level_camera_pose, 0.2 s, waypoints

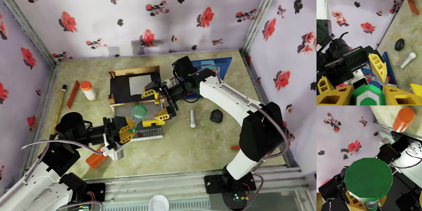R -39 601 364, -89 32 -33, 45 78 -44, 90. L -97 579 266, 95 16 28, -4 93 -38, 27. Camera 841, -2 85 52, 100 2 0
R490650341411532467545578456090 L476645317595516528496593462027

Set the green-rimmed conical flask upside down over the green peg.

R490650342411533468545578456090 L476645317595516528496592462000
